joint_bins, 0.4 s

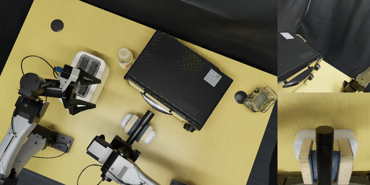R joints 78 109 108 -90 10 -88, 105 5 191, 17 -5 -98, 25 97 -1, 61. L joints -3 57 48 8 73 -28, 246 159 364, 26 -97 -1, -84 -23 49, 91. Camera 229 2 1216, 8 3 -100, 37 -93 0

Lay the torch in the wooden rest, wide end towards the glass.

done
